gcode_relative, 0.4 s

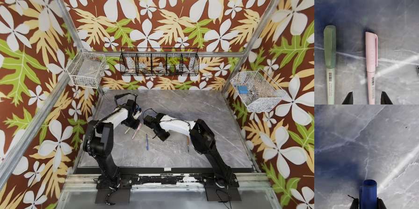R 270 14 40, 11 -20 -97, -77 -64 4, 16. L 339 219 65, 14 -12 -98, -44 -90 5, 29. Camera -119 67 884, 63 -1 -78, -1 -100 0

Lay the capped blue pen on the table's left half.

T1 G91 G1 X28.2 Y-38.3 Z10.0 A0.5 B0.1 C-6.8 S0.0
T2 G91 G1 X-24.1 Y-28.9 Z-1.8 A0.2 B-0.5 C8.1 S30.0
